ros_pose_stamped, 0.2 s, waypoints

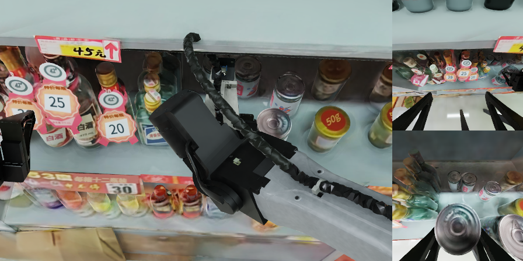R 293 -21 140, 76 -3 -65, -2 -100 2, 51. L 189 247 306, 84 -2 -54, -3 -100 -1, 93. Camera -34 0 718, 47 2 -88, 5 -100 0
right_pose: {position: {x: 0.2935, y: -0.0209, z: 0.1396}, orientation: {x: 0.907, y: -0.007, z: 0.420, w: 0.014}}
right_gripper: {position: 0.0515}
left_pose: {position: {x: 0.1886, y: 0.2469, z: 0.3059}, orientation: {x: 0.877, y: -0.012, z: 0.481, w: 0.004}}
left_gripper: {position: 0.0932}

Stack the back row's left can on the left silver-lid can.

right_pose: {position: {x: 0.2847, y: -0.0204, z: 0.1503}, orientation: {x: 0.903, y: -0.021, z: 0.428, w: -0.003}}
right_gripper: {position: 0.0108}
left_pose: {position: {x: 0.1886, y: 0.2468, z: 0.3060}, orientation: {x: 0.877, y: -0.013, z: 0.481, w: 0.004}}
